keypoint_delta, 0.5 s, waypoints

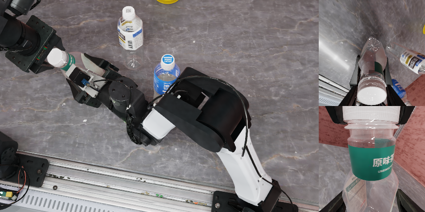R -193 731 461, -74 4 67, 60 -42 68, 68. L -229 640 438, 29 92 27, 58 -39 71, 40. Camera 847, 1 90 44, 100 -1 0

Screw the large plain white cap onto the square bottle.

R501493500512479515484500482 L503505502514506464481495530
